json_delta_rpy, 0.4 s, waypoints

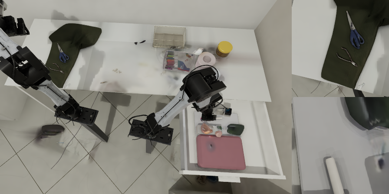R 187 -527 -78, -1 -64 -77, -100 3 -1, 16. L 195 439 319, 40 18 -90, 41 -91 0, 95. Camera -199 -221 877, 40 10 -91, 24 -97 0

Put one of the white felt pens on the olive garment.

{"right": {"position": {"x": -3.4, "y": 5.3, "z": 8.0}, "rotation": {"roll": 1.0, "pitch": 1.6, "yaw": 0.2}, "grip": 0.00}, "left": {"position": {"x": -0.1, "y": 0.2, "z": 0.8}, "rotation": {"roll": -0.1, "pitch": -0.1, "yaw": -0.1}}}
